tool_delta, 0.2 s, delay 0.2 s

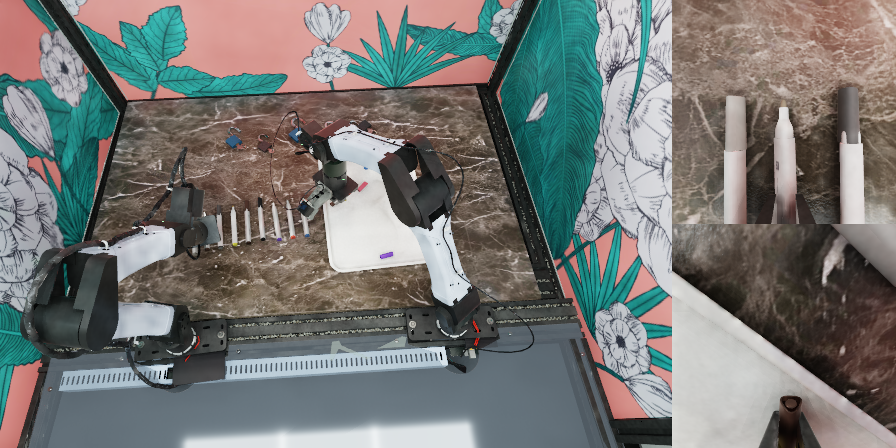R -15 872 533, 1 100 0, -70 1 71, 11. L -352 873 443, -12 86 49, 97 0 23, 11. Camera 888, -2 88 47, 100 2 0

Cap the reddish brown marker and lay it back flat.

R500499475501500500489 L509499479500499500489
